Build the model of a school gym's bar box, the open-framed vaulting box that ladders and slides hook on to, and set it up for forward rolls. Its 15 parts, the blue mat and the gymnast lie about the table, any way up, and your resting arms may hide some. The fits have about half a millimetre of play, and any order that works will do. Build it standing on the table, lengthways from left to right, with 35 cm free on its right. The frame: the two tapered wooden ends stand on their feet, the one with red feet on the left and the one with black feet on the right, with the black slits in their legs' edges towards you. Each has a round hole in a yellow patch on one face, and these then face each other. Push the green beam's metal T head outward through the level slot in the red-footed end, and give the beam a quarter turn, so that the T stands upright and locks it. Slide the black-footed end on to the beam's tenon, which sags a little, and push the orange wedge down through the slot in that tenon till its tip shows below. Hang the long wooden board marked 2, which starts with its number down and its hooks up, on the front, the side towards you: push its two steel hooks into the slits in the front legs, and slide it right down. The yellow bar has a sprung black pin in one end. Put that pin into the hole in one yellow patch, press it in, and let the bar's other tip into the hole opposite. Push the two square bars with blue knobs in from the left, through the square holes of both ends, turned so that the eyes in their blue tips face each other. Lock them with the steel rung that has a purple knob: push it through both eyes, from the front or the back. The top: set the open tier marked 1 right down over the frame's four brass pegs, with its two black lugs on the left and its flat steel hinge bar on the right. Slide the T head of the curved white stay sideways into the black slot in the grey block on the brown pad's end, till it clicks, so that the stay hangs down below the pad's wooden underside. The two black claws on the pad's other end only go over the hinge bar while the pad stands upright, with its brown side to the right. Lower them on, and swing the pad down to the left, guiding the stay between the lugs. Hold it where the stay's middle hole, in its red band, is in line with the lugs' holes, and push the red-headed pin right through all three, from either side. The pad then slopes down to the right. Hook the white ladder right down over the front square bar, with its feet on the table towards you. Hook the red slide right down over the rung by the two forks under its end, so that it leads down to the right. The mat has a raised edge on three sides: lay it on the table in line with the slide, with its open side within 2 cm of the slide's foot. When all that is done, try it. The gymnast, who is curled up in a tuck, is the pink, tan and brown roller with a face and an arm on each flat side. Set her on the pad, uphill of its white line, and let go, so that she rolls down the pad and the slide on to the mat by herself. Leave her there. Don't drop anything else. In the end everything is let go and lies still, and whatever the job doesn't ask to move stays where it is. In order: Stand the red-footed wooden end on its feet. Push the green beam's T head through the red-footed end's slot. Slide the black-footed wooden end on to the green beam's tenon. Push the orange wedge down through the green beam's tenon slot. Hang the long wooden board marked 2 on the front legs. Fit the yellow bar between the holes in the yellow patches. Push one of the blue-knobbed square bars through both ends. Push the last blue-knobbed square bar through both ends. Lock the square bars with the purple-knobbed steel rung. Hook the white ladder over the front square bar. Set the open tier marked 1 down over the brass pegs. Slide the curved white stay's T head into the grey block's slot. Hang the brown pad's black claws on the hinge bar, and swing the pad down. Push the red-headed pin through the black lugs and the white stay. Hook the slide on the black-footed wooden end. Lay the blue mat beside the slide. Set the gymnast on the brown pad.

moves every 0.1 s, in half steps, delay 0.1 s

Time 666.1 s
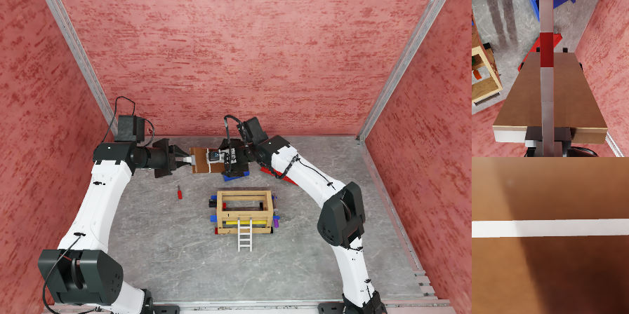C550 R489672388434569531486448584082 L466647370565561545486451586020

L504510492494500500500
L505512490494500500500
L505512488492500500500
L501510486492500500500
L497506484492500500500
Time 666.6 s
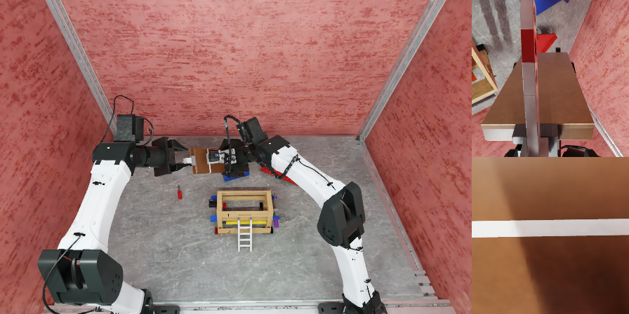C550 R489672388435569531485448584082 L466646372564560547486449585042

R510492497496498506490 L487498475492500500500
R520488495491498510490 L478488467492502500500
R545474484483496517490 L474486463492504504500
R565454478479494525490 L472484462494504506500
R563448483483496525490 L482494465494506506500
R561436477482496529490 L496508466490506503500
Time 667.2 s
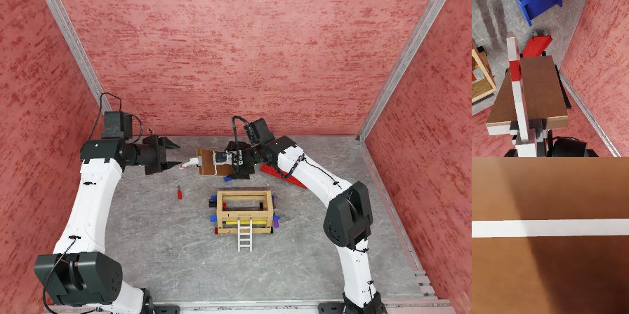C550 R495672386432568525487455588082 L460642370563560549485447583042

R556440463478492531490 L506514470488506501500
R557448455474490533490 L507512474488504501500
R559446451474490535490 L507510476490502499500
R565446449472492537490 L507510478490502499500
R561450449472492537490 L507512478490502499500
